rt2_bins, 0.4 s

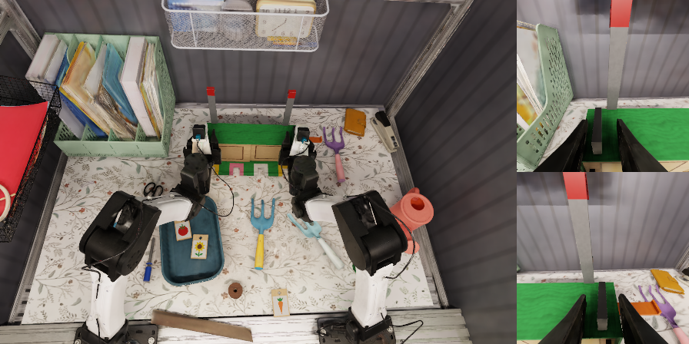R 531 -175 145, 100 -5 -8, -5 -100 -1, 41. L 539 95 145, 100 -5 -8, -5 -100 1, 41. Camera 12 -1 908, 46 -7 -89, -4 -100 5

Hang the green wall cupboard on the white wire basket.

0 128 128 128 128 129 128 146 128 128 127 128 128 128 145
